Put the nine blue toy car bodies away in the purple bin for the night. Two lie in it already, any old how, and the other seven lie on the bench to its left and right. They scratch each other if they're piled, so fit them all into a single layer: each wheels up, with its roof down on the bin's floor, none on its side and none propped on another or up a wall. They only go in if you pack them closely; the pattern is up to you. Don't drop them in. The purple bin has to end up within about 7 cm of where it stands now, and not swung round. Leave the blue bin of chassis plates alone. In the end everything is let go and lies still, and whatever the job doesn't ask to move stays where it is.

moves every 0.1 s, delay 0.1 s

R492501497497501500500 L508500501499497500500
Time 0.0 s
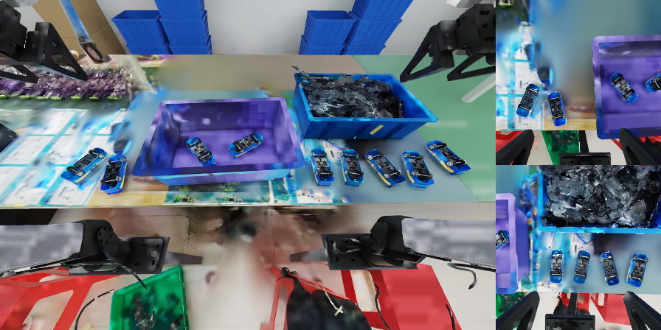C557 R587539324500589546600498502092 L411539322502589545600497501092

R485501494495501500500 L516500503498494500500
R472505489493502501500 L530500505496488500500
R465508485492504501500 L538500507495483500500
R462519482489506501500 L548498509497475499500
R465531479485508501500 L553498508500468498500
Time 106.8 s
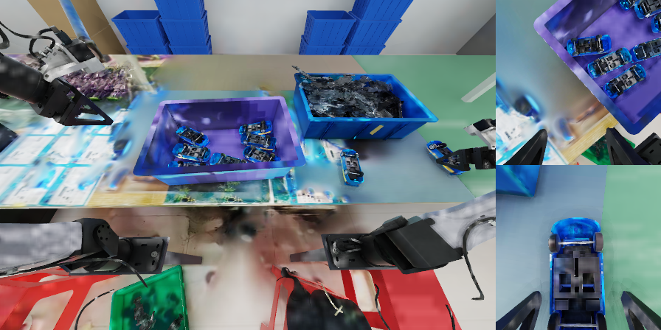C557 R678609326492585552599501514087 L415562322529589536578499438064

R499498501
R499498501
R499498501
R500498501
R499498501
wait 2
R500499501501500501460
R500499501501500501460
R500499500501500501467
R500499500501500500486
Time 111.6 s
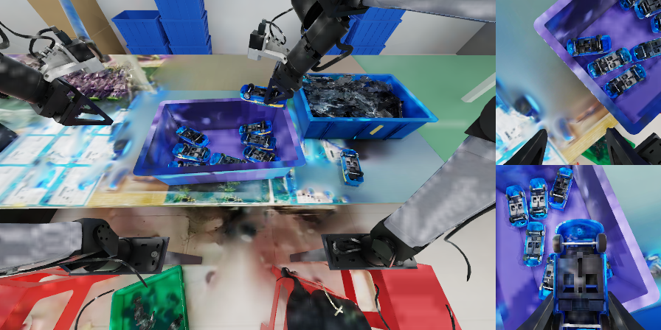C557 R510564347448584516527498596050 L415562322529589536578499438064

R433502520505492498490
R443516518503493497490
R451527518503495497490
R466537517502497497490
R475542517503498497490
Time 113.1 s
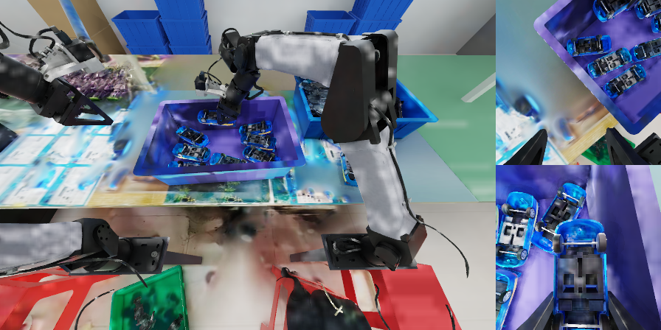C557 R475592357447584507508496600050 L415562322529589536578499438064

R500500509505501499490
R500500509504501499490
R500500509504502499490
R501500509504502499490
R501498509505502500490
R500498509505502500490
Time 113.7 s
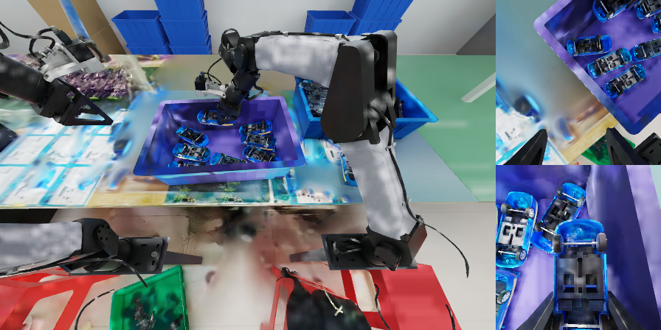C557 R475592357447584507508496600050 L415562322529589536578499438064

R500498509505502499490
R500494510505502500490
R500494510505502500490
R500494510505502500490
R500494510505502500490
R500494510505502500490
R500494510505502500490
R500494509505501500490
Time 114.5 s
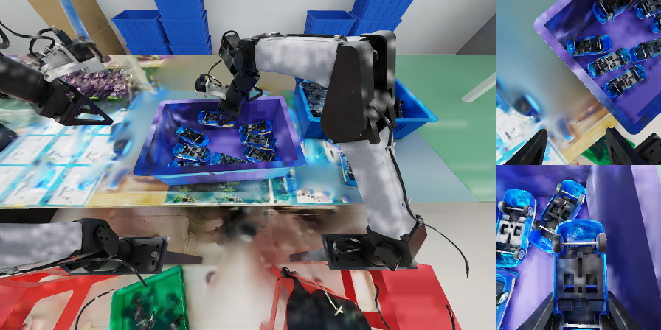C557 R475593357447585508508496600050 L415562322529589536578499438064

R499494507504501500490
R499494505
R499495504
R499494503
R499494503
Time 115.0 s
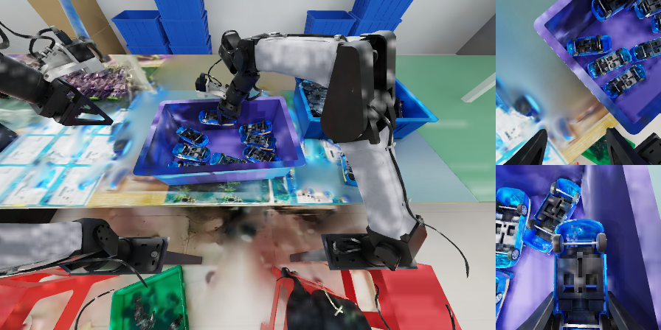C557 R475593358448585510509493599050 L415562322529589536578499438064

R499494503
R498499501
R498504500503501500490
R499512498503502499490
R500519494502502497490
R499515495502502498490
R497508499503502501490
R498503502503502502490
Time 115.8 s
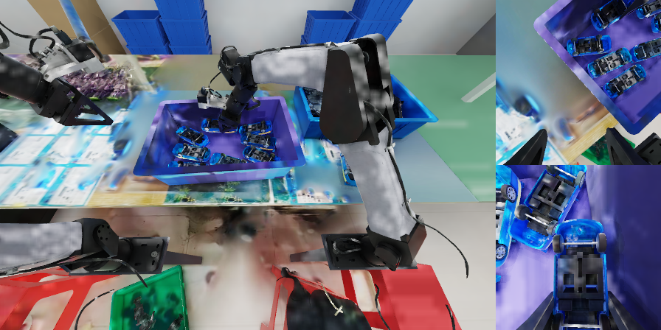C557 R476602357451587511508492599050 L415562322529589536578499438064

R499503502502502502490
R499500502502502502490
R500501501
R501503500
R501503499
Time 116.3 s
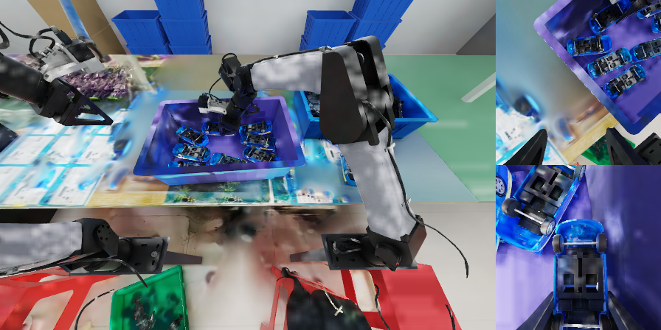C557 R475606357450586512509491599050 L415562322529589536578499438064

R501503499500502500490
R501503499
R501501499
R501501498
R502501498
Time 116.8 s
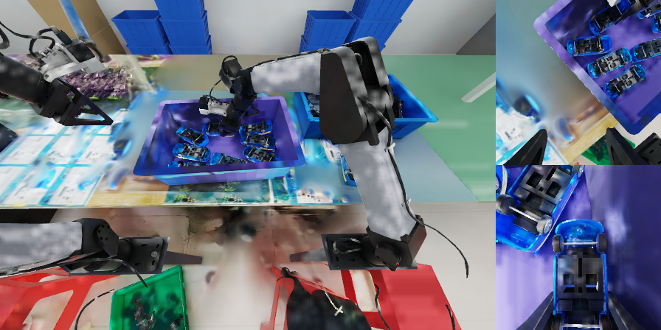C557 R475607358450586513509490599050 L415562322529589536578499438064

R502501497
R502502497
R502501497
R502501497
R502501497
R502501497
R502501497
R502501497
R502500497
R501499498
R501498498
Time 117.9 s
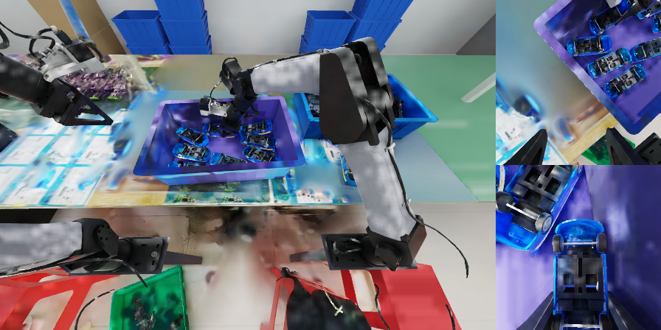C557 R475608357450586513509490599050 L415562322529589536578499438064

R501498498
R501498498
R501498498
R501498498
R501498498
R501498498
R501498498
R501498498
R501498498
R501498498
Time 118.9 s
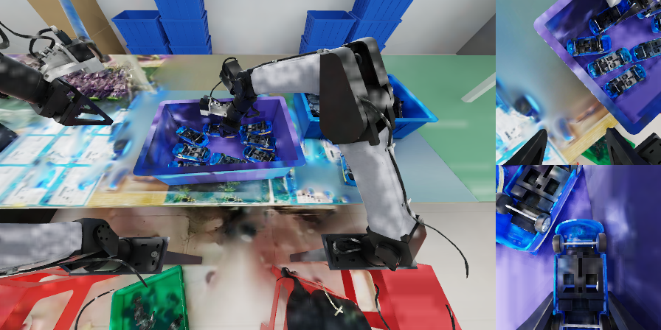C557 R475608357450586514510490599050 L415562322529589536578499438064

R501498498
R501501498
R501504498
R501504499
R501504499
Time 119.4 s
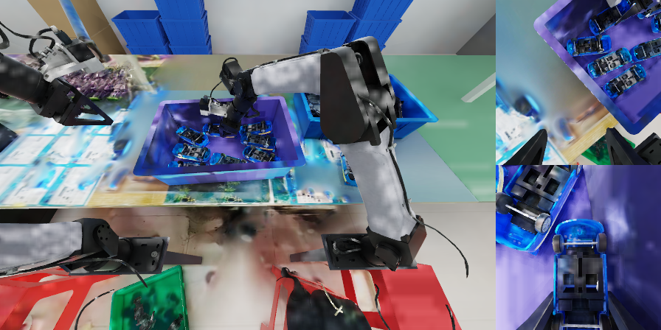C557 R475608357450586514511490599050 L415562322529589536578499438064

R501504499499500499514
R501504499499500499513
R501504499499500499510
R500503499
R501503499
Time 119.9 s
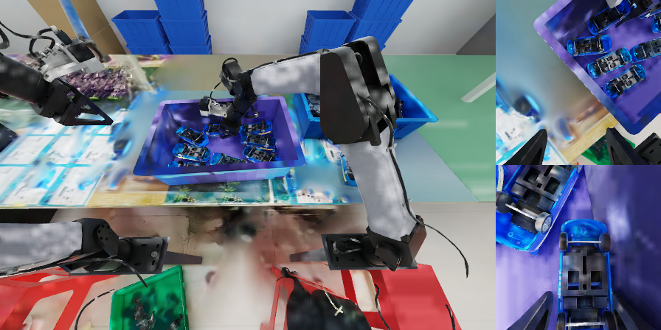C557 R475609357451586514511490599061 L415562322529589536578499438064

R501503499
R501495499
R501486499
R500481500
R499474502
R497468504
R497466504
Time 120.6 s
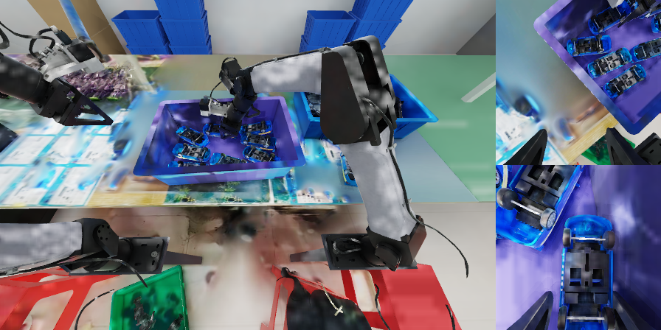C557 R476607356453587512510492599061 L415562322529589536578499438064

R497459503
R497452503502500503500
R501439502502502503500
R506430500501503502500
R522424494501509501526
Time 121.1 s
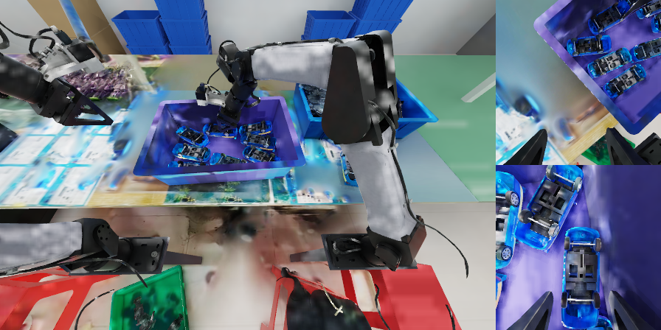C557 R476596357452587513511492599061 L415562322529589536578499438064

R537423489500515499526
R559438482498523497514
R573456481496530496500
R585482481494535495500
R588494487494538496500
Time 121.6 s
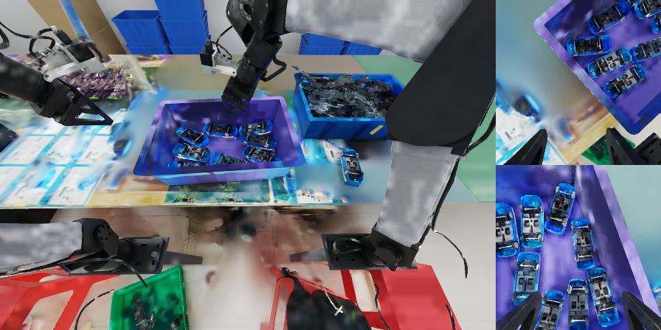C557 R491571348457588522530492595087 L415562322529589536578499438064

R586499489496539497500
R582495492499539498500
R579492492500539499500
R580491492500539500500
R581493490499539500500
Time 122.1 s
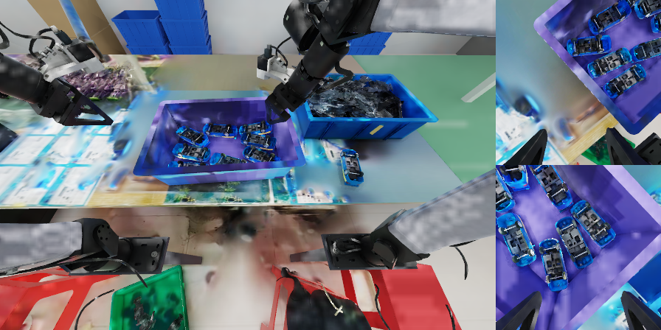C557 R525571338475592530569496572087 L415562322529589536578499438064

R583496487497538499500
R583498482496538499500
R584500478494537499500
R583504475493536499500
R581506475493535500500
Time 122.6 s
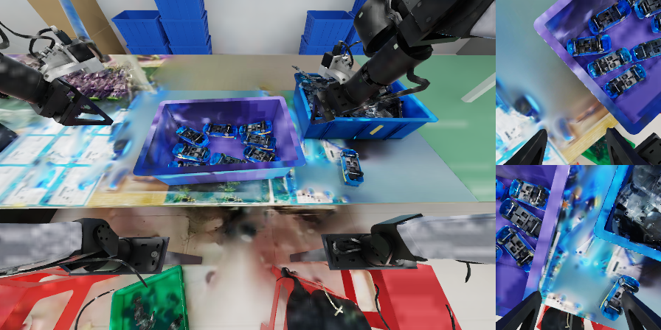C557 R557569331491593536595498531087 L415562322529589536578499438064

R573517475493532500500
R566526476493528501500
R551538481494521501500
R540543489497517501500
R525543499501510500500
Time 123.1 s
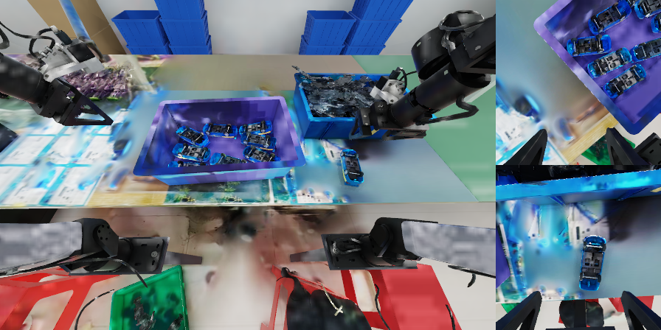C557 R583580320503596526600499491087 L415562322529589536578499438064

R518540506504506500500
R512530512506503499500
R510524514507502499500
R508512515506501499500
R507506513504501499500
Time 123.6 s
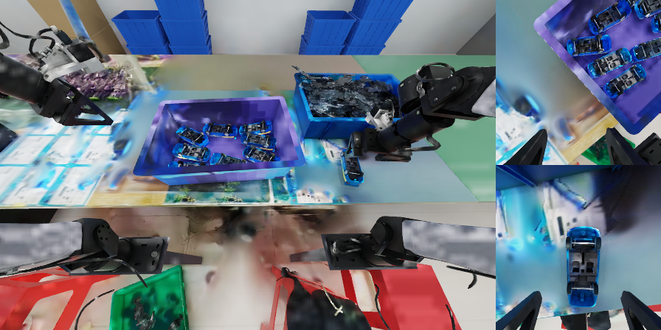C557 R587595317505597525599499484087 L415562322529589536578499438064

R507501512503501500500
R506501508
R506502506
R505502505
R505502505
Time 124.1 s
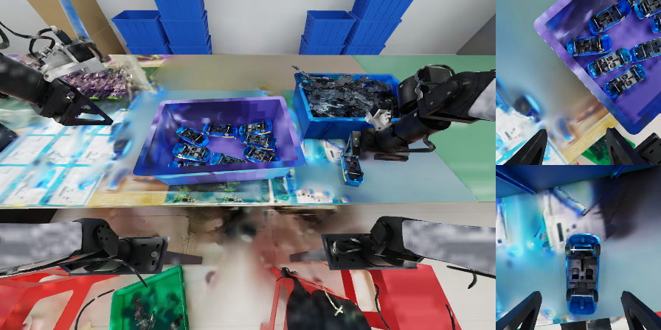C557 R588595319505596528599499484087 L415562322529589536578499438064

R505502505
R505502505
R505502505
R504501505
R502499505
R500498504
R500497504
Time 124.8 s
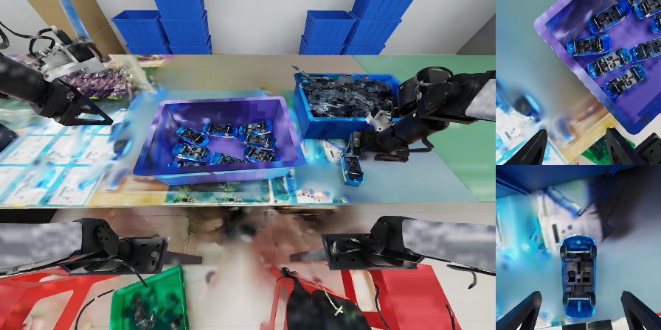C557 R589597319506596527598499482087 L415562322529589536578499438064

R499497503
R499497503
R499497503
R499497503
R499497503
R499497503
R499497503
R499497503
R499497503
R500498502
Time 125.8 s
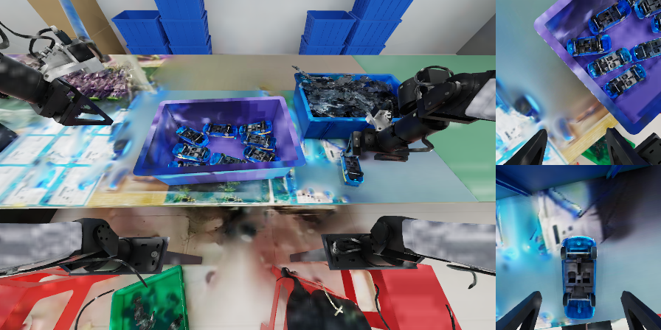C557 R589596320505596527598499483087 L415562322529589536578499438064

hold
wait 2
R500505502501500499500
R500511505502501499500
R500520504
R499527500
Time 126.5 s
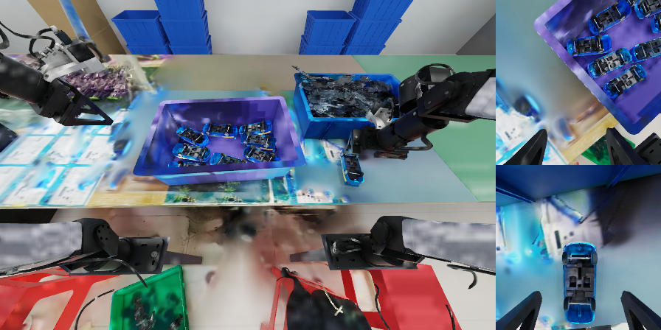C557 R590596322506595530599500483087 L415562322529589536578499438064

R499528496
R499524496
R499520497
R499519495
R499519494
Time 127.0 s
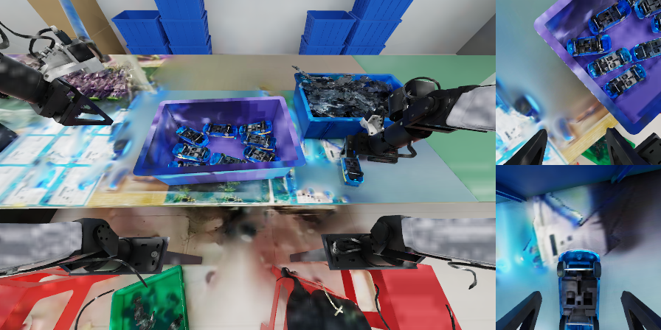C557 R590603323506595531599500483087 L415562322529589536578499438064

R499516493
R498515492
R498516490497501500500
R497517489496501500500
R498516488496501500500
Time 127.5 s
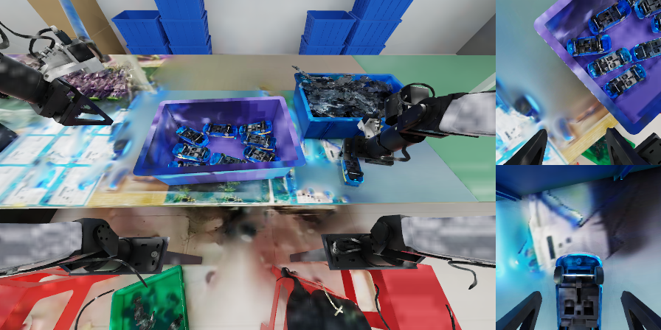C557 R590606323506595531599500483087 L415562322529589536578499438064

R498513489496501500500
R498511490497502500500
R498510490497501500500
R498510490497501500500
R498510489497502500500
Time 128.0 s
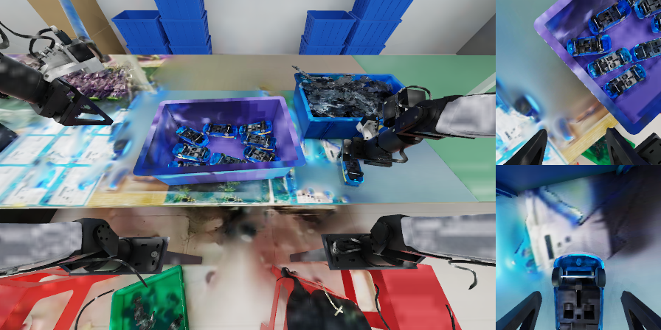C557 R590607323506595531599500483087 L415562322529589536578499438064

R498510489497501500500
R498510489497501500500
R498509489497502500500
R497509490497501500500
R498509490497501500500
R498509489497502500500
R498509489497502500500
R498509490497501500500
R498509489496502500500
R498509489497502500500
R498509489497502500500
R498509489497502500500
R498509489497502500500
R498509489497502500500
R498509489497502500500
R498509489497502500500
R499507491497502500500
R500503496
hold
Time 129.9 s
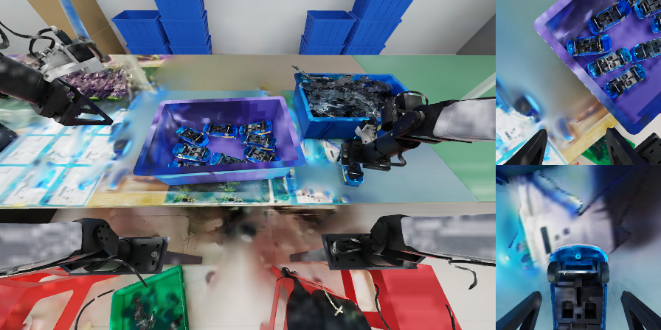C557 R589610320505596529598500482087 L415562322529589536578499438064

hold
R500501499499500499460
R500501499499500499460
R500501499499500500467
R500501499499500500486
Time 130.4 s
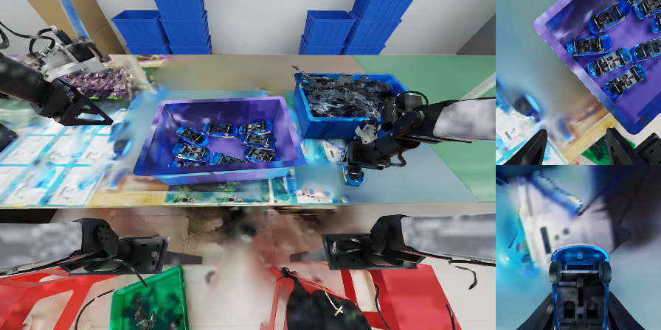C557 R589610320505596529598500482050 L415562322529589536578499438064

R500501499499500499487
R500501499499500499487
R500492499
R500483499
R500469499
R500455501
R500439503
